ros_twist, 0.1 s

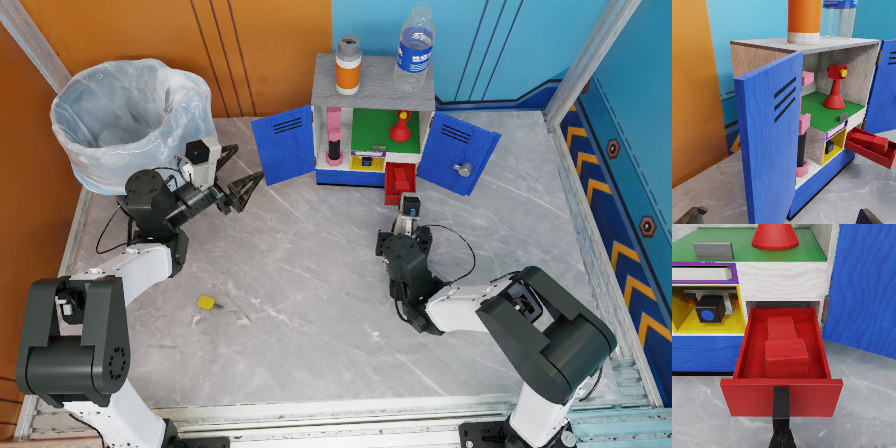R 423 -138 91, 96 -11 -25, -12 -99 0, 0. L 481 160 209, 63 -78 0, -78 -63 0, 76. Camera 2 18 860, 47 -3 -88, -5 -100 0

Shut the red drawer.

right_twist: {linear: {x: 0.024, y: 0.000, z: -0.001}, angular: {x: 0.00, y: 0.00, z: 0.00}}
right_gripper: {position: 0.000}
left_twist: {linear: {x: 0.000, y: 0.000, z: 0.000}, angular: {x: 0.00, y: 0.00, z: 0.00}}
left_gripper: {position: 0.076}
